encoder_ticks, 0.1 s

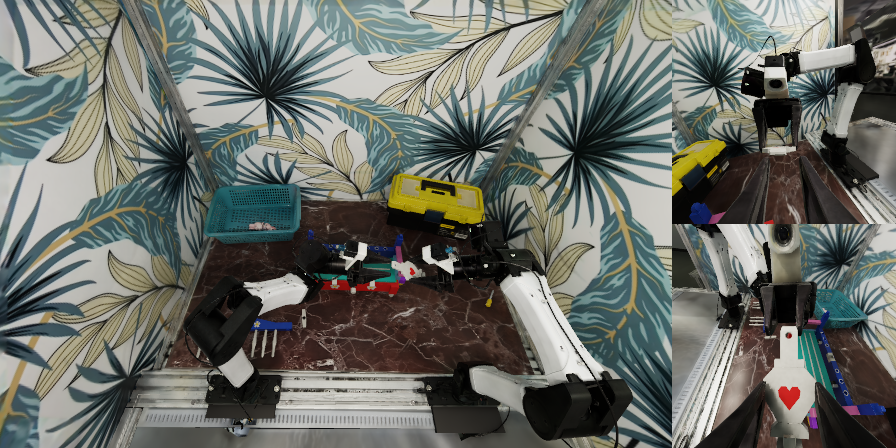R joints 3 68 68 -64 -61 -71, 226 -143 291, 16 89 -44, 98 -10 15, 51. L joints -40 95 49 65 59 -6, 225 -67 309, -17 -97 18, -98 14 -17, 32. Camera -114 68 893, 63 -1 -78, 0 -100 2
2087,2817,2818,1323,1355,1244,51,1598,3126,2605,2792,2719,1978,32

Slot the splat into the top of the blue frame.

2087,2817,2818,1323,1356,1244,9,1583,3133,2619,2760,2682,1990,32
